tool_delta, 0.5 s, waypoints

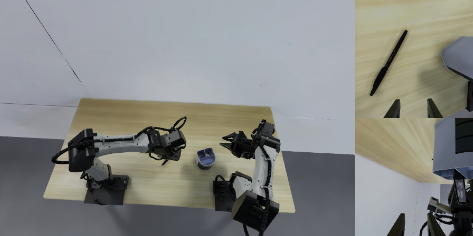R 220 803 342, -67 62 41, -46 9 -88, 28. L -3 881 300, 33 94 9, 93 -30 -22, 34. Camera 979, 1 86 50, 100 -1 0

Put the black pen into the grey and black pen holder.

R500500500500500500500 L504476491500541546501
